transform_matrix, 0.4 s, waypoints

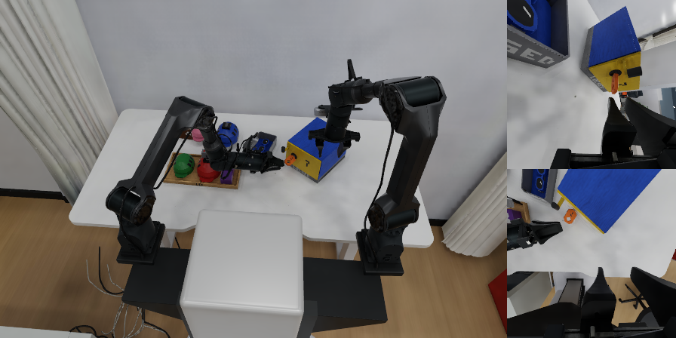R 282 -204 222, 4 1 -100, 0 -100 -1, 50. L 358 -58 79, 25 -90 -35, -25 -41 88, 22. Camera -478 -11 983, 67 3 -74, 5 -100 0
right matrix: 0.999 0.001 0.036 0.282 0.001 -1.000 0.008 -0.204 0.036 -0.008 -0.999 0.222; gripper: 0.050
left matrix: 0.934 -0.250 0.254 0.358 0.135 -0.412 -0.901 -0.058 0.330 0.876 -0.351 0.079; gripper: 0.022

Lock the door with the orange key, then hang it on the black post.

right matrix: 0.999 0.006 0.036 0.279 0.006 -1.000 0.009 -0.208 0.036 -0.009 -0.999 0.221
left matrix: 0.932 -0.256 0.256 0.360 0.135 -0.410 -0.902 -0.061 0.336 0.875 -0.348 0.076
